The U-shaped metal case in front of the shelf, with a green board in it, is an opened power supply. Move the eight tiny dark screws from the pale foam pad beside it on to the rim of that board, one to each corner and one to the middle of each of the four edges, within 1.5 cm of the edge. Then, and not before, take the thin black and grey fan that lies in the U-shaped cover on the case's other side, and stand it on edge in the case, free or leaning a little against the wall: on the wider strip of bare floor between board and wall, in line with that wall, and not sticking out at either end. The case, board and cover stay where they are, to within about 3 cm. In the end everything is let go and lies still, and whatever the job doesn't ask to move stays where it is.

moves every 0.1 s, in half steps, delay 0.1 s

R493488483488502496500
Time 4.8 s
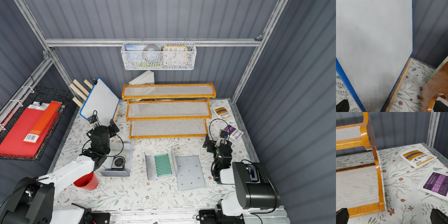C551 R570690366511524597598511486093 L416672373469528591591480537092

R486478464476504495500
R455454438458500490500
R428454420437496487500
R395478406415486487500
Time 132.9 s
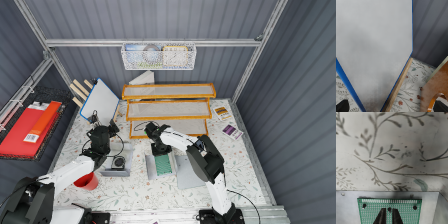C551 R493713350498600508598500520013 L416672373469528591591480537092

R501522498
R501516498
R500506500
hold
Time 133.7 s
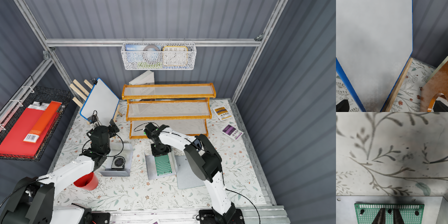C551 R493714350500600506598499520010 L416672373469528591591480537092

R503396495499500502500
R504372491
R520372478494516508500
R532378467489530513500
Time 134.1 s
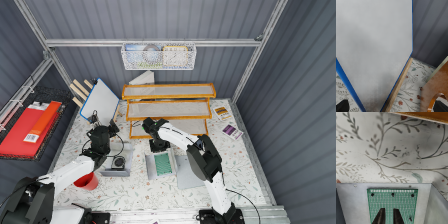C551 R492701352499600506598499520010 L416672373469528591591480537092

R548410457481558515500
R553434457476578517500
R562458460475592519500
R569472456473598518500
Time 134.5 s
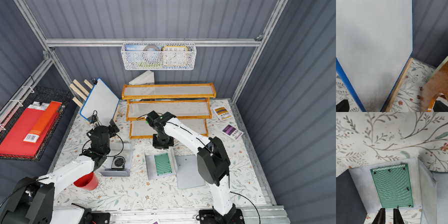C551 R499692347494600499599506489010 L416672373469528591591480537092

R567476455475600519500
R561474463480600519500
R556474468481600520505
R556476472483600521505
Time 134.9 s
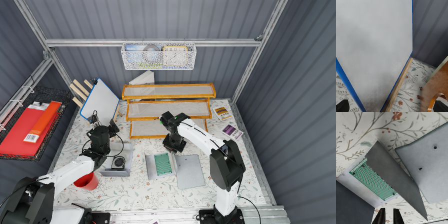C551 R511691341488599491582505442011 L416672373469528591591480537092

R554482473483602521505
R553484475484600519500
R543490481488592516500
R535496488491584513500
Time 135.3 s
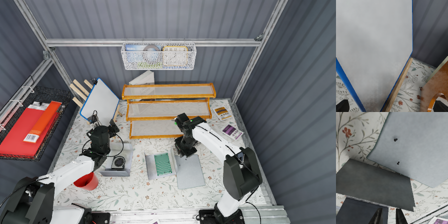C551 R522691337478597491544502410015 L416672373469528591591480537092

R521526490496556509500
R511552492501532507500
R492574494504516506500
R479582503506510505500
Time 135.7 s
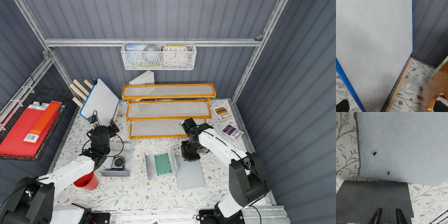C551 R525701333476597493522498403015 L416672373469528591591480537092

R472574511508506506500
R470570512507504508500
R476552508507502508500
R480536508507502508500
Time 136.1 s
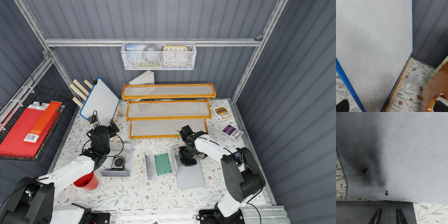C551 R522712334475597494521500402015 L416672373469528591591480537092

R486518506505502507500
R492508503
R497504496
R499504493
